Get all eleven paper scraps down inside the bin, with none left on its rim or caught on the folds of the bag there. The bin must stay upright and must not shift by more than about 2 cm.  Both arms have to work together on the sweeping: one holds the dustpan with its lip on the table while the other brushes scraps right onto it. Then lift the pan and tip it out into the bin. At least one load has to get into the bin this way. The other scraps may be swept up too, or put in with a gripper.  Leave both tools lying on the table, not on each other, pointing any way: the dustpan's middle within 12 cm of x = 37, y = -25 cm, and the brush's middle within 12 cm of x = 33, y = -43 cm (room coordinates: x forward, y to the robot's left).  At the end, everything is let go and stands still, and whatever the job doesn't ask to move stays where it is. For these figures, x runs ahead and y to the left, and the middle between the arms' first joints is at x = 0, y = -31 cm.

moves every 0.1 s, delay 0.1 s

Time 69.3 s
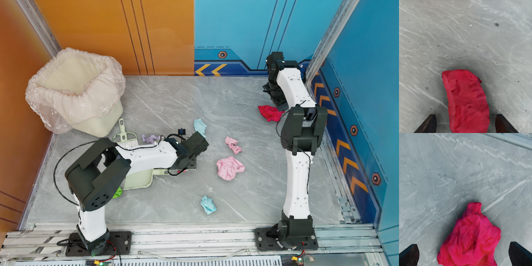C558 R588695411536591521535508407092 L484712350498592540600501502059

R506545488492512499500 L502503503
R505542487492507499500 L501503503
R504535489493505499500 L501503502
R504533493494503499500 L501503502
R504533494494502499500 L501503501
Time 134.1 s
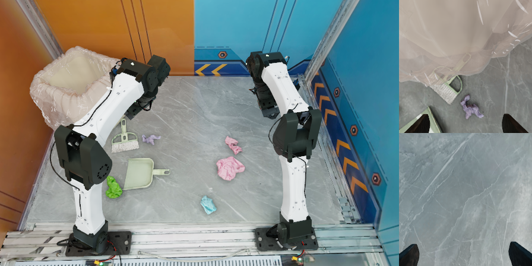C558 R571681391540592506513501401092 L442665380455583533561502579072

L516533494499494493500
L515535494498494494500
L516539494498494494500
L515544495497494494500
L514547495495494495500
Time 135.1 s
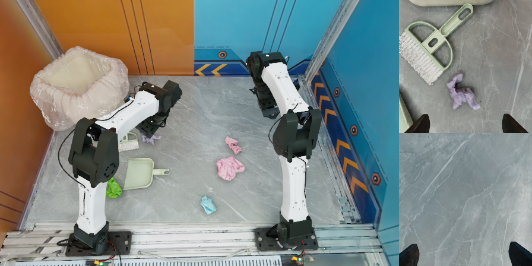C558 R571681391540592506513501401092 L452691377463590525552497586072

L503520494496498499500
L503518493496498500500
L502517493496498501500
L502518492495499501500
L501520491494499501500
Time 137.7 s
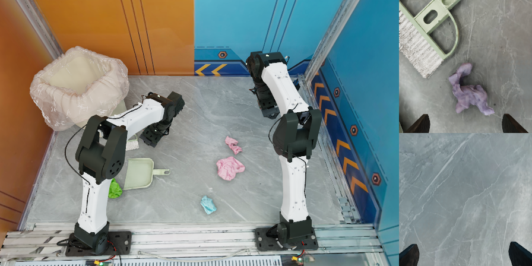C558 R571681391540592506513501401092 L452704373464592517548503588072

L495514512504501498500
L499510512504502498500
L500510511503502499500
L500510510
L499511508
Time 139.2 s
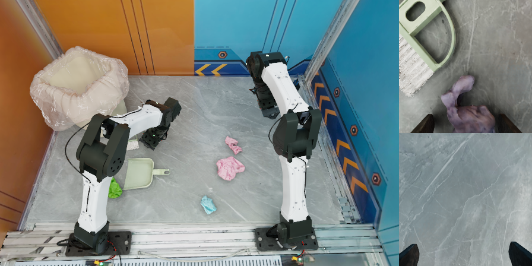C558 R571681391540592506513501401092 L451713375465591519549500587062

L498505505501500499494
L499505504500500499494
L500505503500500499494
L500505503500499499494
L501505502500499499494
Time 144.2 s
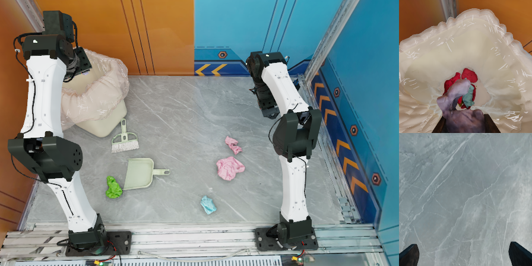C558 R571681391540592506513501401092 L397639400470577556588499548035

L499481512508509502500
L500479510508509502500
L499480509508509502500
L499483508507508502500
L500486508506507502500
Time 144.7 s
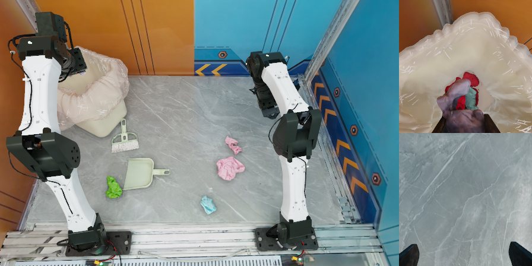C558 R571681391540592506513501401092 L394642403474577558591500541034

L502485507506507502500
L503486506506507502500
L504487503505508502500
L505485502506507502500
L505479502507505502500
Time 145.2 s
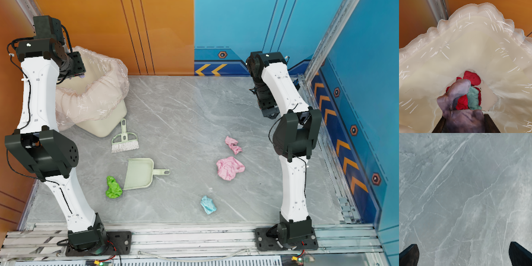C558 R571681391540592506513501401092 L392646404478579557594501535034

L506473502509504502500
L505468502510503502500
L505468502510502502500
L505469501510502502500
L504470500509501501500
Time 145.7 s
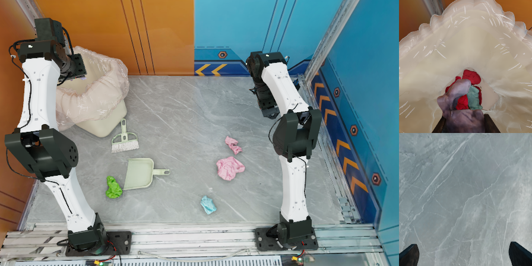C558 R571681391540592506513501401092 L393648405479580557595501532034

L504472499508501501500
L504479499505501501500
L503487500503501501500
L501496501
L501502500
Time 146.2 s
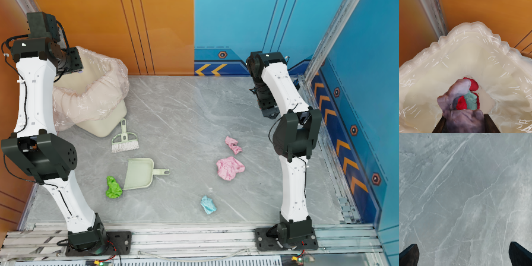C558 R571681391540592506513501401092 L393640405479574563595500532034

L501503500
L501503500
L501503500
L501503500
L500503500
L500503500
L500503500
L500503500
L500503500
L499502500499500500540
L499502500499500500540
L499502500500500500540
L499504500499499499520
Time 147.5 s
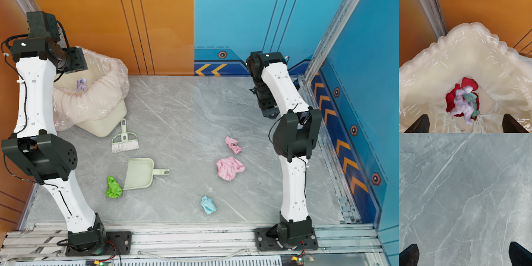C558 R571681391540592506513501401092 L393639404479574563595500531073

L499505500499499499511
L499505500
L499504500
L500504500
L500504501
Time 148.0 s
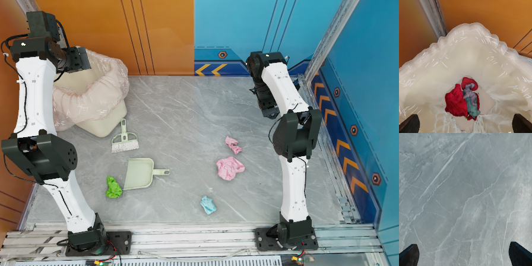C558 R571681391540592506513501401092 L393639404479574564595500531092

L500504501
L500504500
L500504501
L500504501
L500503501
L500502501
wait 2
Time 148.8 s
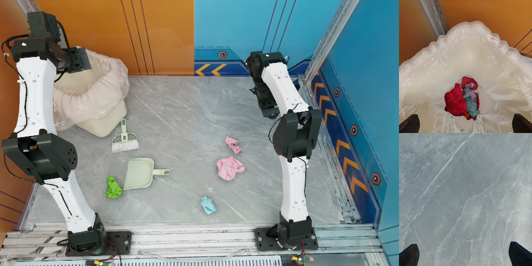C558 R571681391540592506513501401092 L393640405479575563595500532092

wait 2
L500498499
L500498499
L509495497501502501500
L519492494
L531489490500504501500
L540481486501505501500
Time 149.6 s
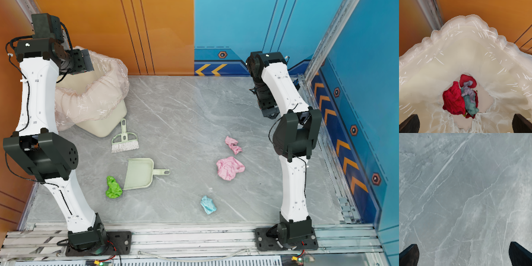C558 R571681391540592506513501401092 L396642405481576562595500530092

L539476482502504502500
L537475479502503502500
L536476478502502503500
L536480477502501503500
L537485478501501503490
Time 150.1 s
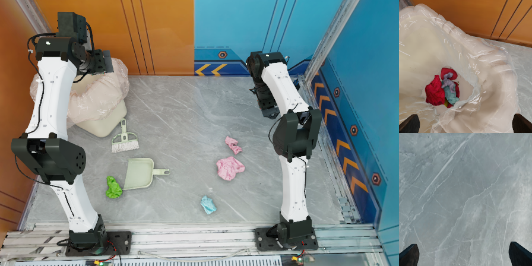C558 R571681391540592506513501401092 L415639402486577562598501521092

L536488478501501502490
L534489479501501502494
L533492479501501502500
L533494480501501502500
L533496481501501502500
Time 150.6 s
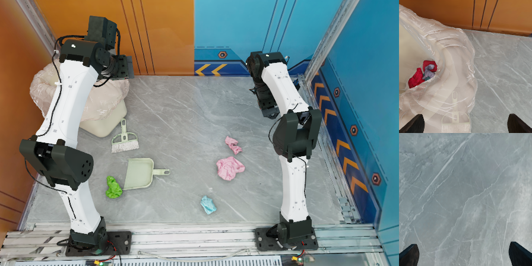C558 R571681391540592506513501401092 L433640397490579561599502514082

L532498482501501502500
L531501483501501502500
L530502484501501502500
L530503485502501501500
L530503487503501501500
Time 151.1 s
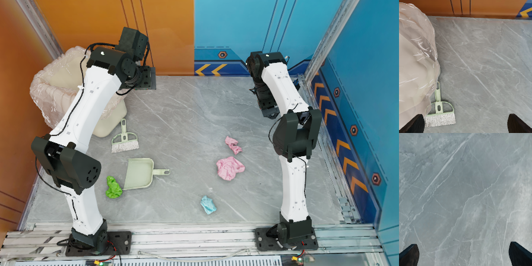C558 R571681391540592506513501401092 L451646391493582557600504506082

L530505489503501501500
L531505491504501500500
L531506493504501500500
L531511494503501500500
L531513495503501500500
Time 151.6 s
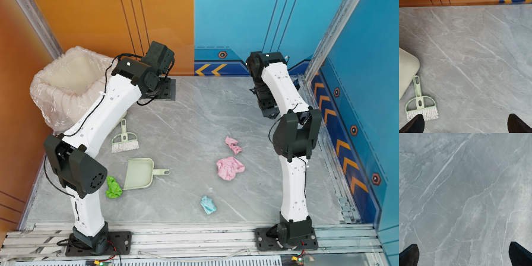C558 R571681391540592506513501401092 L466653386497583556600504500082

L532518496502501500500
L532523496501502501500
L533525497501502501500
L533526496501502501500
L533524497501502501500
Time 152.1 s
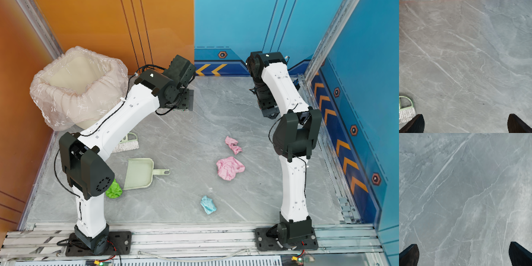C558 R571681391540592506513501401092 L481660382502583555600502493082

L533524496501502501500
L533524496501502501500
L533524496501502501500
L533524496501502501500
L533524496502502501500
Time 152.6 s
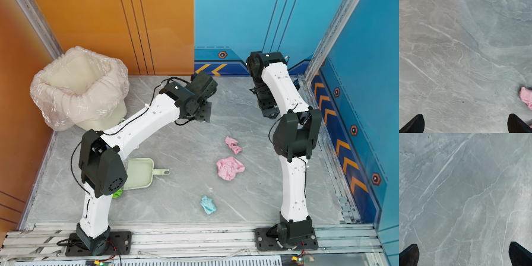C558 R571681391540592506513501401092 L496671378505585552599502486082

L534521496502502500500
L535518497503502499500
L535517497503502499500
L535517497503502498500
L535518497503503499500
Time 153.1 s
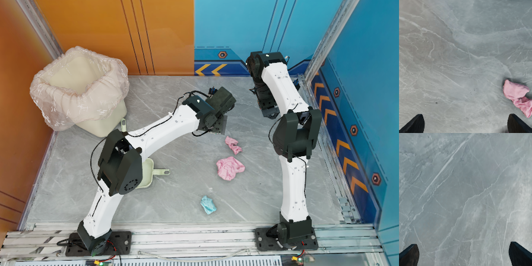C558 R571681391540592506513501401092 L510683374508586550598502480082

L535520496503503499500
L535520496503503499500
L532520496503503498500
L528517497503502498500
L524513499503502498500
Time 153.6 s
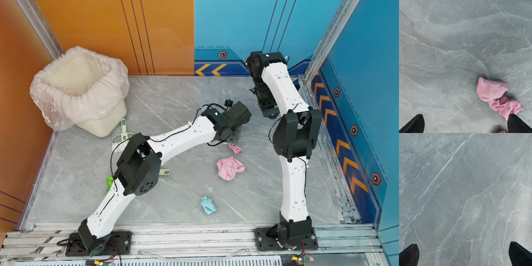C558 R571681391540592506513501401092 L523692371512586549597501474082

L521509501503501498500
L517506501503501498500
L511502502
L509502501
L509502502
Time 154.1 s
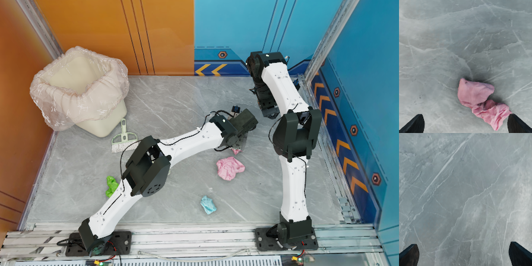C558 R571681391540592506513501401092 L530699369515586549596500471082

L509503501502500500500
L509504500
L508504500
L507504500501500500500
L505503501
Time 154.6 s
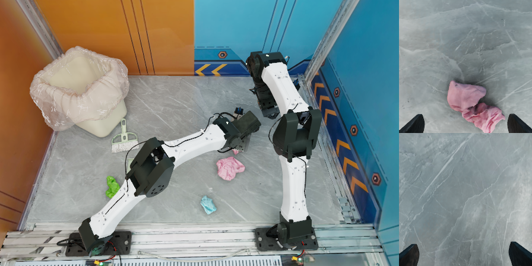C558 R571681391540592506513501401092 L534700369516586549596499471082

L503501501
L502500501
hold
hold
L502501506502500501495
L503503513502500501495
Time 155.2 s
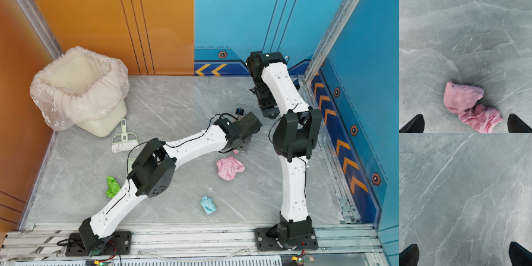C558 R571681391540592506513501401092 L535701369516586549596499471081

L503511516
L499518515502500502500
L496522514501500503500
L496518515502500503500
L496514514502500502500
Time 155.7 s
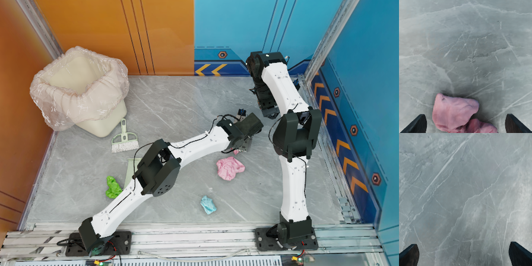C558 R571681391540592506513501401092 L537706371517585549596498471078

L497510512503501501500
L498505510503501501500
L497506509
L495510507
L494513507
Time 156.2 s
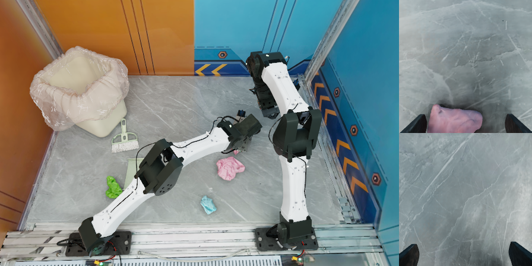C558 R571681391540592506513501401092 L538709373517585550595498470078

L493514506
L492513505501500503495
L492510505501500503495
L492508505501500503494
L493505506501500503494
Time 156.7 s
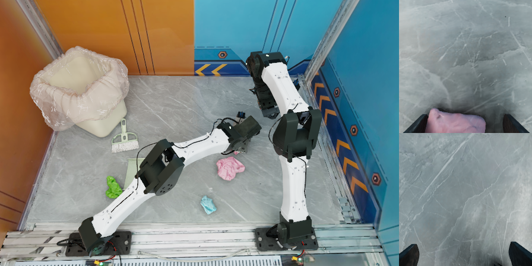C558 R571681391540592506513501401092 L538712373518585550595498470073

L492505506501500503494
L492506505501500503494
L494505504501500502494
L496504501500500502494
L497504499499500501494
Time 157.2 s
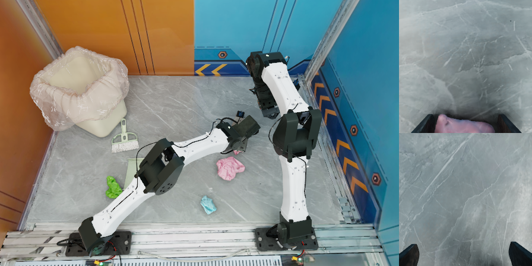C558 R571681391540592506513501401092 L537712375517584552595500470063

L497504498498500501494
L497504497498500501494
L497503497498500501494
L497503497498500501494
L498504497498500501494
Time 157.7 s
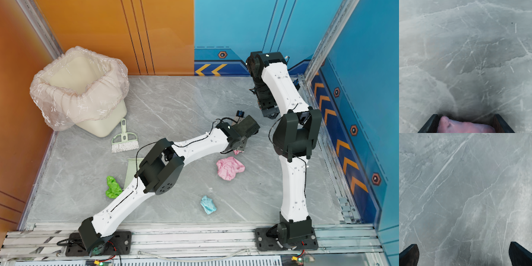C558 R571681391540592506513501401092 L537712376517583553595500470053

L498503497498500501495
L498504497498500501507
L498503497
L498503497
L499503497
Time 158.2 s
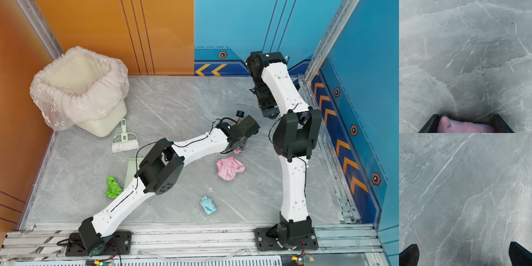C558 R571681391540592506513501401092 L537712376517583553595500470053

L499502497
L498502498
L498502498
L498502498
L498502498
L498502498
L498502498
L498502498
L498502498
L499494498
L498487498
L497472498
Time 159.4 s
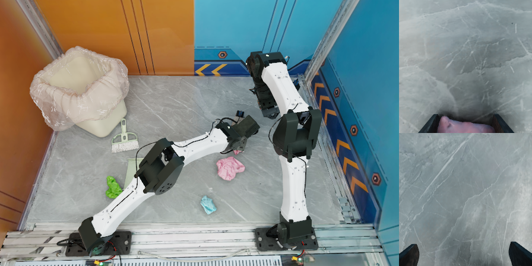C558 R571681391540592506513501401092 L537712375516583553595500470053

L496457500
L486440505502499500500
L479423514505497497500
L489424519509497494500
L501428520512499490500
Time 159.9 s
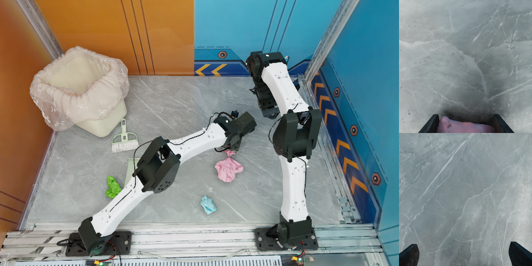C558 R571681391540592506513501401092 L527709372505591542596507472053

L497423522514499490500
L485417524514498491500
L489424522514498491500
L497433522514499490500
L490432523514498491500
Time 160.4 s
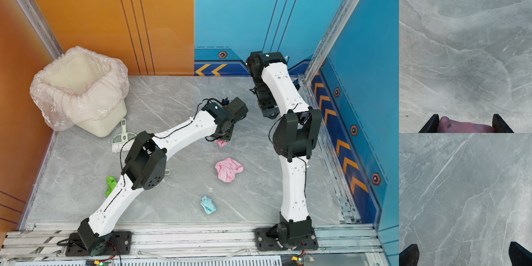C558 R571681391540592506513501401092 L518696375504590543597507477053

L477430523514498493500
L483434521513499493500
L475423526515497492500
L490432523516499491500
L484431521516499492500
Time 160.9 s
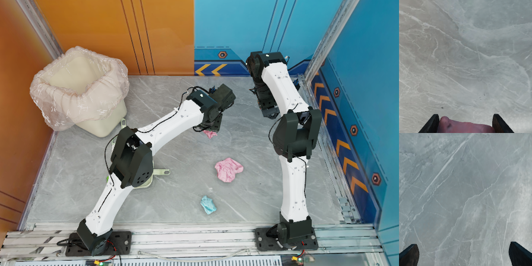C558 R571681391540592506513501401092 L506687379501590543598508481053

L475428522516498493500
L481435521515499493500
L474429524516498493500
L469428523516498493500
L462425523516497494500
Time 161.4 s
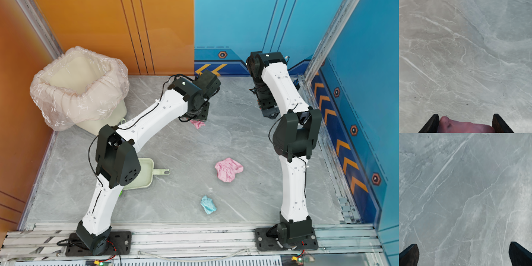C558 R571681391540592506513501401092 L495677382499589545599509485053

L473433520516498494500
L472431520517499494500
L470430520517499494500
L462425522518499494500
L472430521519499494500
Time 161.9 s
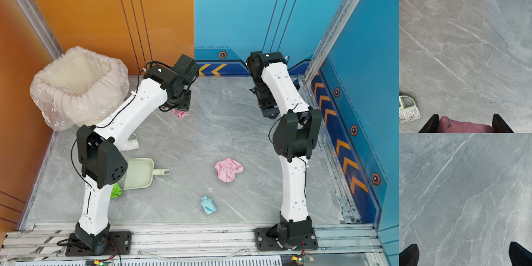C558 R571681391540592506513501401092 L477666386496589546599509491053

L469426521520499494500
L473428519520500495500
L471428519520500495500
L468429519520499495500
L466430519521499496500
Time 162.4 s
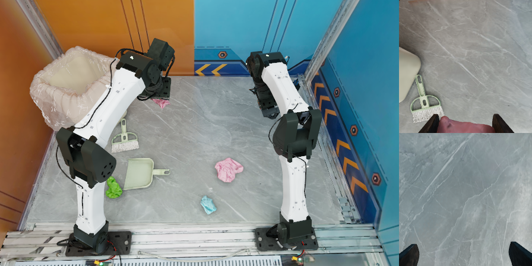C558 R571681391540592506513501401092 L462656390494588548600509496053

L467431518521499496500
L468432517521500496500
L466433518522499496500
L465434518522499497500
L465435518522500498500
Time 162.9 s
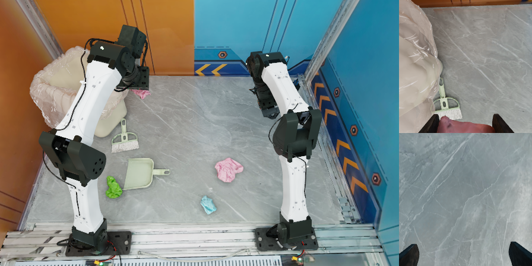C558 R571681391540592506513501401092 L447649393493586550600508501053

L464436519523500498500
L463439519523500498500
L463441519523500499500
L463440520524500499500
L463440522525500500500
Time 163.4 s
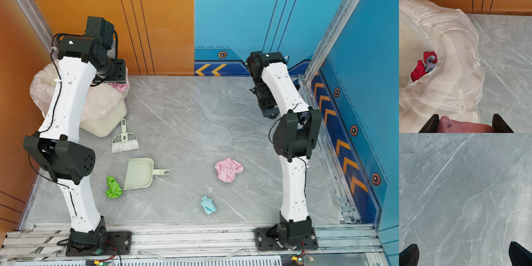C558 R571681391540592506513501401092 L428644395491585552600505508053

L464438523526501500500
L463438525527501501500
L462438526528501502500
L463441527528501503500
L462446529527500503500
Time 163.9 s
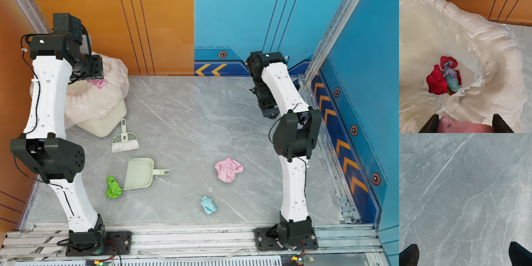C558 R571681391540592506513501401092 L411642398491583555599502513053

L464451530525500504500
L467456531524500504500
L477458529522501505500
L483465531521502505500
L487470532519502505500
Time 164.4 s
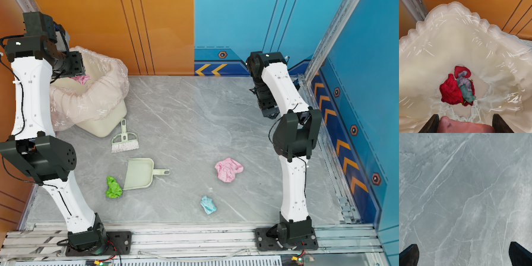C558 R571681391540592506513501401092 L397640400491579560599499517053

L487472532519501506500
L487473531518501506500
L488473529517501506500
L490470528518501506500
L491470527517500506500
